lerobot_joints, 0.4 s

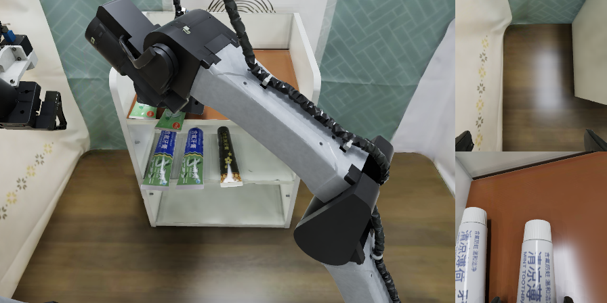R joints 59 121 146 -79 44 54, 339 73 341, 81 1 -59, -9 -98 -15, 49. L joints 12 76 99 -83 5 11, 274 315 317, 50 2 -86, 0 -100 -2, 93. Camera -141 -17 660, 72 1 -70, 2 -100 0
{"right_j1.pos": 59.2, "right_j2.pos": 121.3, "right_j3.pos": 145.6, "right_j4.pos": -78.7, "right_j5.pos": 43.5, "right_j6.pos": 54.5, "right_grip.pos": 52, "left_j1.pos": 12.0, "left_j2.pos": 75.9, "left_j3.pos": 99.1, "left_j4.pos": -83.4, "left_j5.pos": 4.9, "left_j6.pos": 10.8, "left_grip.pos": 100}

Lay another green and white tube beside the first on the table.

{"right_j1.pos": 59.0, "right_j2.pos": 120.5, "right_j3.pos": 144.5, "right_j4.pos": -77.6, "right_j5.pos": 43.0, "right_j6.pos": 54.1, "right_grip.pos": 54, "left_j1.pos": 12.0, "left_j2.pos": 75.9, "left_j3.pos": 99.1, "left_j4.pos": -83.4, "left_j5.pos": 4.9, "left_j6.pos": 10.8, "left_grip.pos": 100}
